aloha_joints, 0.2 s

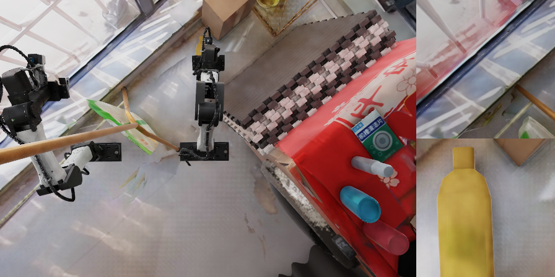R joints -3 124 53 7 0 -4, 408 -251 -670, 43 -3 -90, 0 -100 3, 94. L joints 14 76 98 -84 7 12, 271 275 -268, 47 -1 -88, 0 -100 1, 93. Camera 158 -199 852, -7 -3 -100, 0 -100 3
[0.239, 1.331, 1.709, -1.469, 0.123, 0.203, 0.99, -0.051, 2.168, 0.926, 0.114, 0.005, -0.061, 0.99]

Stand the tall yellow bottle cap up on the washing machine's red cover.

[0.239, 1.331, 1.709, -1.469, 0.123, 0.203, 1.00, -0.031, 2.230, 0.929, 0.110, -0.019, -0.057, 1.00]
